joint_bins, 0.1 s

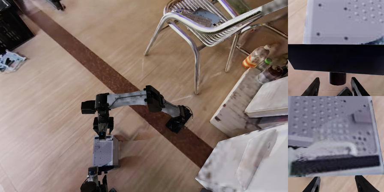R joints 46 128 121 -73 -34 -90, 259 64 146, -30 49 -82, 69 71 17, 59. L joints -51 27 37 -67 -5 -8, 105 230 141, 41 -38 -83, -68 -74 0, 54. Camera -18 32 971, 29 -32 -90, -74 -67 0

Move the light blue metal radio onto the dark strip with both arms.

129 128 127 129 128 129 161 126 129 128 130 127 127 143
